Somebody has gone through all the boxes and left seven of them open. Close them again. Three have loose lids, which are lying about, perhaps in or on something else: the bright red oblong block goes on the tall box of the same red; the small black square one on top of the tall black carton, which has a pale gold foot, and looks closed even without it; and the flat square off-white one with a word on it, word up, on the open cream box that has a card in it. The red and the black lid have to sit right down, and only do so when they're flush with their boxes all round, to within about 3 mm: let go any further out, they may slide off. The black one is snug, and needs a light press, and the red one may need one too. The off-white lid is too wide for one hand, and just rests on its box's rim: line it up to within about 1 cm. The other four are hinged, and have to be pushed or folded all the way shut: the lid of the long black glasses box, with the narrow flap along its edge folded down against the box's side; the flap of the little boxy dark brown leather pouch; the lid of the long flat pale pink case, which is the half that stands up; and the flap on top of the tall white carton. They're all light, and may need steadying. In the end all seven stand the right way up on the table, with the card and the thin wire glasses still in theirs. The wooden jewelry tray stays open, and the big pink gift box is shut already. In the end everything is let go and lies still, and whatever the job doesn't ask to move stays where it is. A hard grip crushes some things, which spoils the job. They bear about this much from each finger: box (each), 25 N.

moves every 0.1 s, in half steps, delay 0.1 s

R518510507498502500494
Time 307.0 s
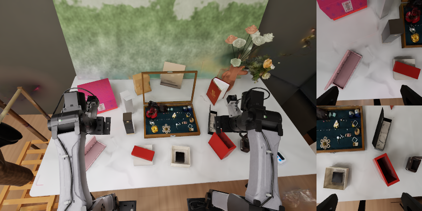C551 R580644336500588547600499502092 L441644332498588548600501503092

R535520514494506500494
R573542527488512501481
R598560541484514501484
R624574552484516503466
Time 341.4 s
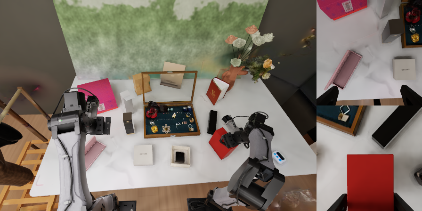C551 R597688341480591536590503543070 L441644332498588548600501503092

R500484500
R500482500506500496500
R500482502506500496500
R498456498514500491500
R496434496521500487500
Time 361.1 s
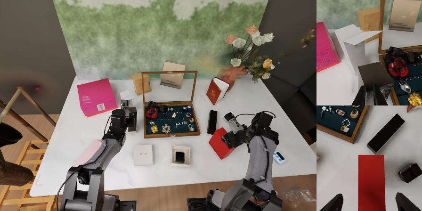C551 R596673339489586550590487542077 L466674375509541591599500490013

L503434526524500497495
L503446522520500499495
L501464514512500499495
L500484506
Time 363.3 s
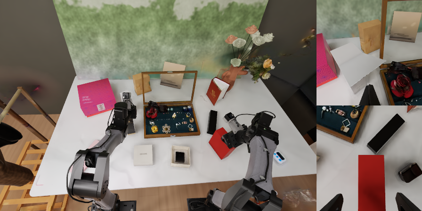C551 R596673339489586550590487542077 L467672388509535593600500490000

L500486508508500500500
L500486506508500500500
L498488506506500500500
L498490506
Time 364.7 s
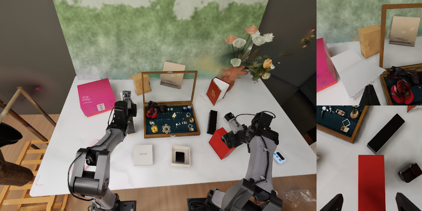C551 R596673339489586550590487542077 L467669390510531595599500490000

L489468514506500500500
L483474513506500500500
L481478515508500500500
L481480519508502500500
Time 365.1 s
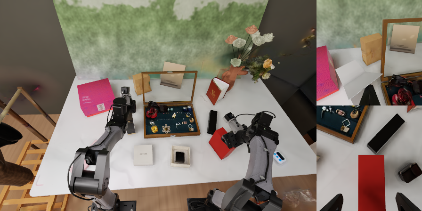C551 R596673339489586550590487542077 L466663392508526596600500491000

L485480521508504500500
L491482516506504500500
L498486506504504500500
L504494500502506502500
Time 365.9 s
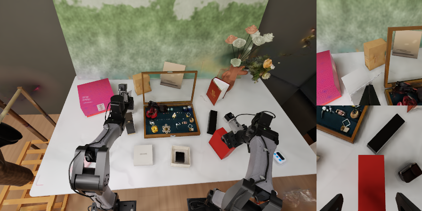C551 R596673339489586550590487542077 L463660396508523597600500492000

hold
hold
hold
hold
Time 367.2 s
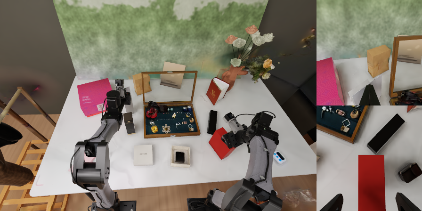C551 R596673339489586550590487542077 L458656402509518598600500491000

L483552531466502502500
L485572521452502502500
L489590514444502503500
L496602502438500503500
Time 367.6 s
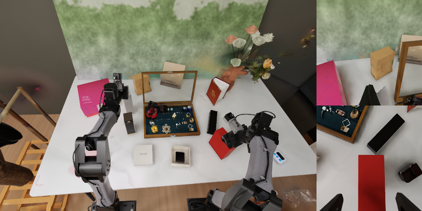C551 R596673339489586550590487542077 L455654409509525596600501491000

L500610490436500503500
L503612480438500503500
L505608474442500501500
L505594474454500502500
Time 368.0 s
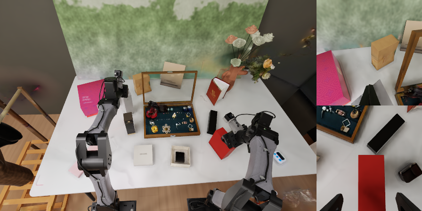C551 R596673339489586550590487542077 L454660411508543590600501490000

L505576478466500500500
L505560480476500501500
L505548486480498501500
L505544488482498501500
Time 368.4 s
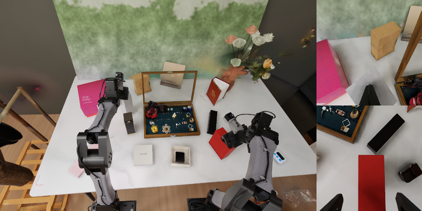C551 R596673339489586550590487542077 L454665409509551585599500490000

L505544488482498501500
L500538490486498501500
L498528492490498502500
L500514496
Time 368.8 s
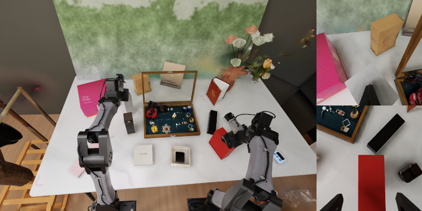C551 R596673339489586550590487542077 L454669408509556582599499490000

L500506498
hold
hold
L500458490508500500500
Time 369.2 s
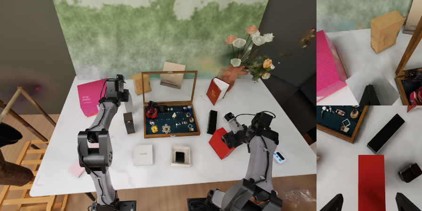C551 R596673339489586550590487542077 L454670408508557582600500490000

L503414482518500501500
L505394474522500501500
L507374468526500501500
L533386441512500501514
L558418417494500500510
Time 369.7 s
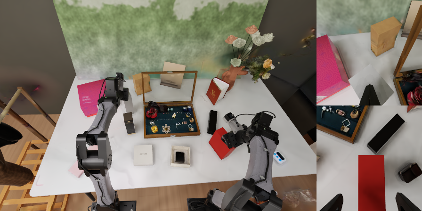C551 R596673339489586550590487542077 L455663406507554584600501491003

L587456388472500501515
L602478369460498500509
L603490359456494498516
L595496352458490498510
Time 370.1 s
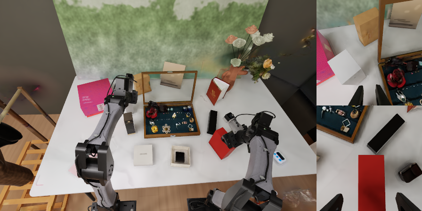C551 R596673339489586550590487542077 L472659392510566575599502485022

L589506354464488498512
L585516358472486499507
L584528364476484499511
L580544366476482499507
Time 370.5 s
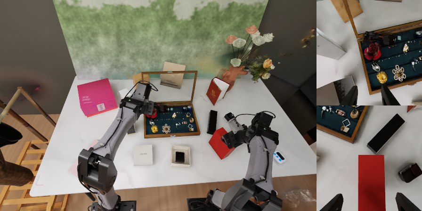C551 R596673339489586550590487542077 L492663371510579560598501482038

L580554372476482499510
L578558376476480501507
L578552376478480501511
L578552380480480501507
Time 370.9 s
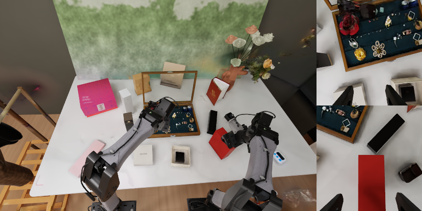C551 R596673339489586550590487542077 L511672351509587549598501481050

L578562382478480503510
L576576383474480505507
L563586401474480507508
L554582418478480505505
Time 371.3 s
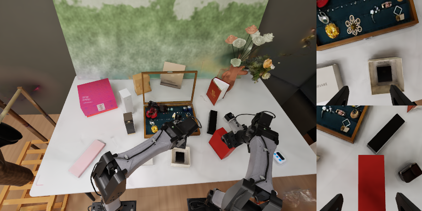C551 R596673339489586550590487542077 L529681332508592539598500481063

L539582446484480501500
L532586463486482499500
L519576477490484498500
L515570485490488498500
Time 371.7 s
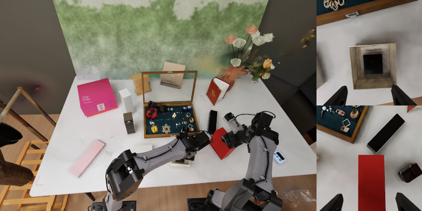C551 R596673339489586550590487542077 L537693323503595532599502485066

L509544488492490496500
L504524492494492494500
L500514492496494496500
L496514492496494498500
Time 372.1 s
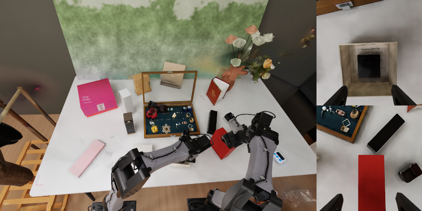C551 R596673339489586550590487542077 L539699323502595531599502488066

L492514490496494498500
L492514490496494498500
L494510490496496500500
L498500496
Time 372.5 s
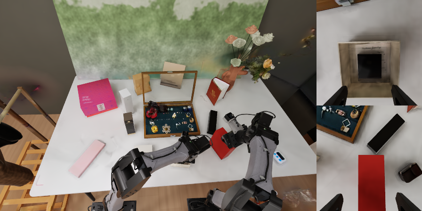C551 R596673339489586550590487542077 L538701322502595530599502489066

L502496498
L500496500
L500496500
L500496500
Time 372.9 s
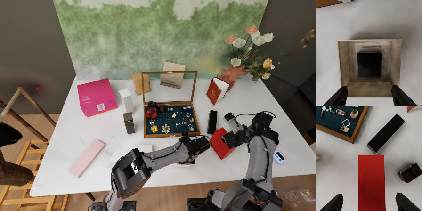C551 R596673339489586550590487542077 L538701321502596529600501490066

L500496500
L500496500
L500496500
L500496500
L500496500
L500510506
L502524510
L501542516
L499558520
L499564520498500502500
L499564522
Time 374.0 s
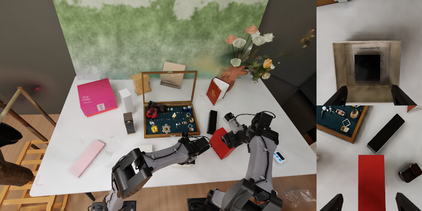C551 R596673339489586550590487542077 L539704322504595530600499490066

L497558522
L497552520
L497550518500502502495
L497548518500502504495
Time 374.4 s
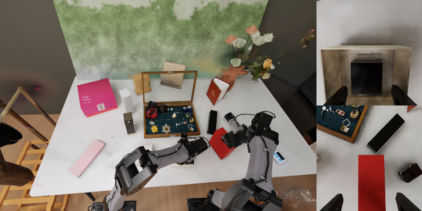C551 R596673339489586550590487542077 L540710324504595530600499491065

L495540514500502504495
L493532512
L491530512
L490530510498502506500
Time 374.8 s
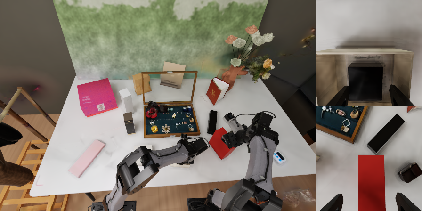C551 R596673339489586550590487542077 L541712325505595530600498491060

L488530509498502506500
L488530507498502506500
L488524503498502506500
hold
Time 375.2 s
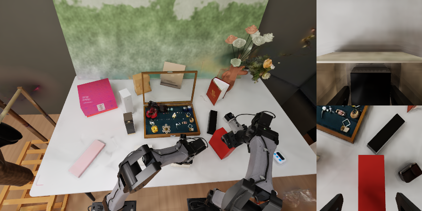C551 R596673339489586550590487542077 L539717326502596529600500491060

L504490500
L504490500
L504490500
L504490500
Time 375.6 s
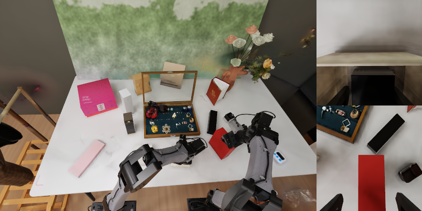C551 R596673339489586550590487542077 L539717326502596529600501490060

L504490500
L504490500
L504492500
L502492500
L502492502
L502488502500498498495
L504486502502498498495
L504486502
L504486502
L504486504
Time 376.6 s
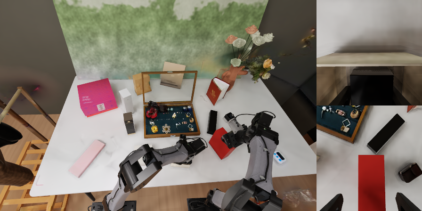C551 R596673339489586550590487542077 L539717326502596529600501490056

L504486504
L504486504
L502486504
L502488502
L500490500
L498492500
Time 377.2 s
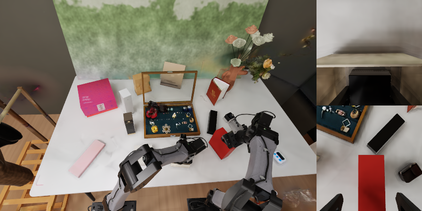C551 R596673339489586550590487542077 L539716326503596529600500490056

L498494502
hold
hold
hold
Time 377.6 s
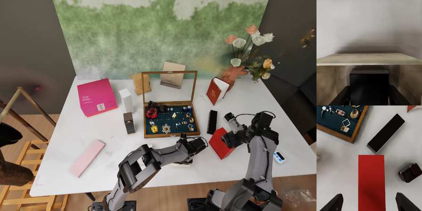C551 R596673339489586550590487542077 L540715327503595530600499491056

hold
L498502500500500500495
L498502500500500500495
L500502500500500500495
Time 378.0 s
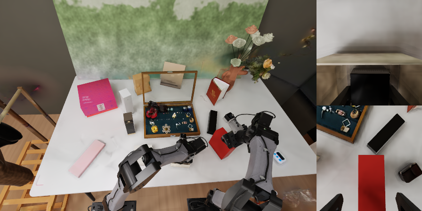C551 R596673339489586550590487542077 L539715327503595530600500491052

L500502500500502500495
L500502498500502500495
L500502500500500500495
L500502498500502500508
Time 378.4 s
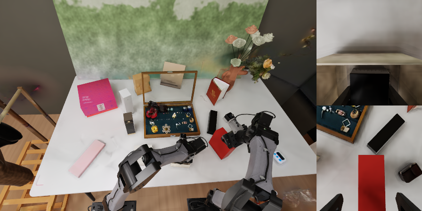C551 R596673339489586550590487542077 L539715327503595530600500491050

hold
hold
L504462504504500490500
L510424506511500480500
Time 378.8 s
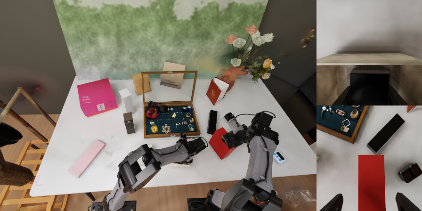C551 R596673339489586550590487542077 L539715327503595530600499491050

L512396509515500475500
L510390506515502473500
L480398509509498484500
L455408514502496496500
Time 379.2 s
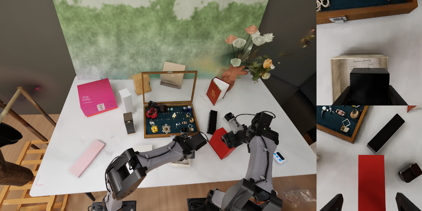C551 R596673339489586550590487542077 L542697328517591538598485490050

L423400526496492506500
L404382534496490510500
L384382539494490510500
L368396534489490514500
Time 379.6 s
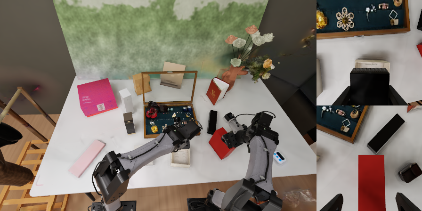C551 R596673339489586550590487542077 L531679335515590542599484498050

L350432537485488515500
L346462539481486517500
L342486539479486517500
L348492543479486515500
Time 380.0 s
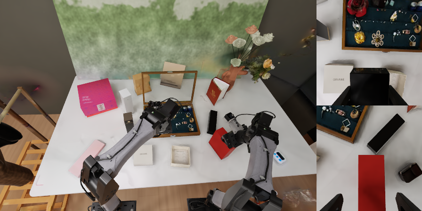C551 R596673339489586550590487542077 L506666345504591542599490513050

L356490547483490511500
L362486550486494507500
L388508549486502503500
L414532546484506503500
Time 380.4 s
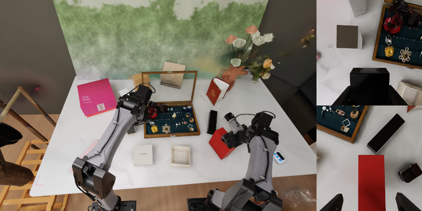C551 R596673339489586550590487542077 L478660354493592539596496528050

L454556540484512501500
L480564537486514497500
L503550530492514496500
L513542525494512494500
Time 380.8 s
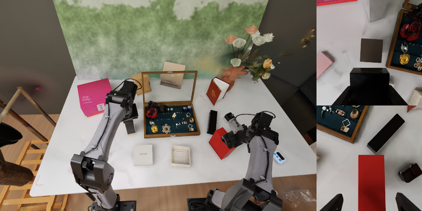C551 R596673339489586550590487542077 L467663358489593535596501528050

L513536523494510494500
L513534521494508494500
L513536521494506496500
L513536521494506496500
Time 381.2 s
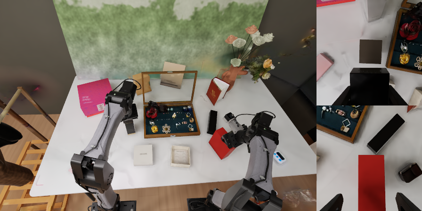C551 R596673339489586550590487542077 L467664358490593535596500526050

L511532517494506496500
L508520510496504496500
L504506504
hold
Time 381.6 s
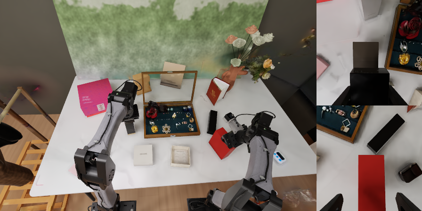C551 R596673339489586550590487542077 L468668360493594532597499524050

hold
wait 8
L492502508
L487506519
L481512531
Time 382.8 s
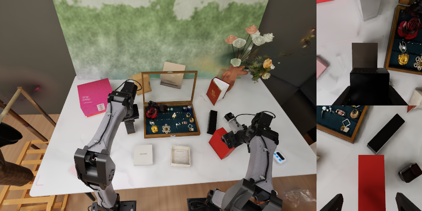C551 R596673339489586550590487542077 L468668361493594533597499524050

L480516543
L484510547
L488498547508504500500
L496488538510504500500
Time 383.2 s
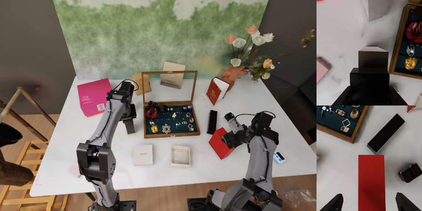C551 R596673339489586550590487542077 L464673364492595529597501525050

L503484528510504498500
L505484522508504498500
L503484520506502498500
L503484520506502498500
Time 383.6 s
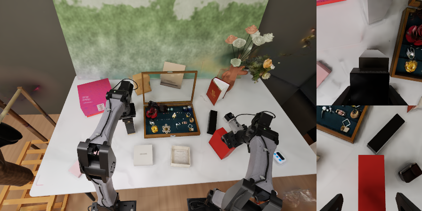C551 R596673339489586550590487542077 L463673366492595530597500524050

L503486518506502498500
L504492510
L502496506
L502498506
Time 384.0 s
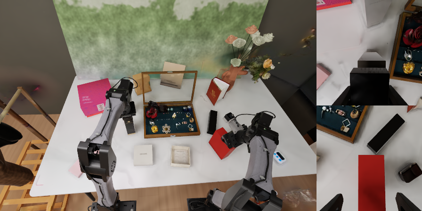C551 R596673339489586550590487542077 L464672368493594532597499524050

L500498504
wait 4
L502500502
L500498504502500500500
L502498504
hold
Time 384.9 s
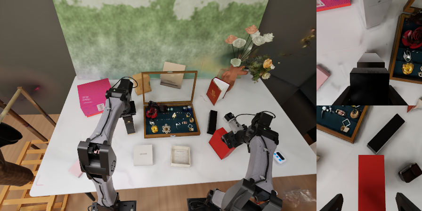C551 R596673339489586550590487542077 L464671368493594533597499523050

L500506504
L500514504498500502500
L500520504494500502500
L500528502492500502500
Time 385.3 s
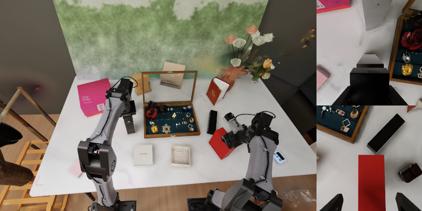C551 R596673339489586550590487542077 L464672369493594533597499523050

L500526500492500502500
L500522498494500502500
L500522498494500502500
L500528500492500502500
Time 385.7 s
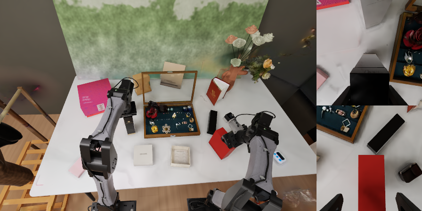C551 R596673339489586550590487542077 L464674370493595531597499523050

L498526498492500502500
L498522498492500502500
L498516496
L498516496
